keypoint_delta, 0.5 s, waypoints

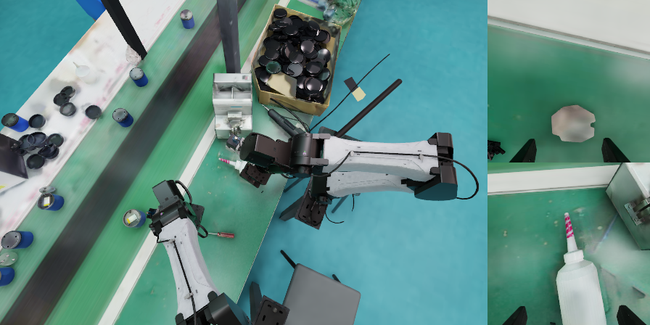R 7 651 213, -44 87 24, 48 0 88, 75. L -175 748 49, -8 100 1, 22 1 98, 57. Camera 778, -2 95 32, 100 2 0

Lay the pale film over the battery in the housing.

R536512563502504514528503508 L499525502500500495500500504
